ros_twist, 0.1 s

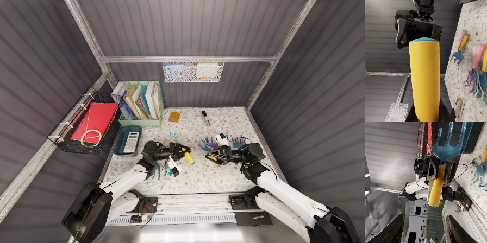R 172 -71 261, 5 100 5, 11 5 -99, 56. L 210 31 236, 11 -99 3, -5 -4 -100, 20. Camera -50 59 796, 63 -1 -78, -2 -100 -1

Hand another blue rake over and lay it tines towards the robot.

right_twist: {linear: {x: 0.145, y: -0.182, z: -0.116}, angular: {x: -0.78, y: -0.31, z: -1.18}}
right_gripper: {position: 0.056}
left_twist: {linear: {x: 0.070, y: -0.020, z: -0.064}, angular: {x: 0.12, y: 1.54, z: 0.35}}
left_gripper: {position: 0.004}
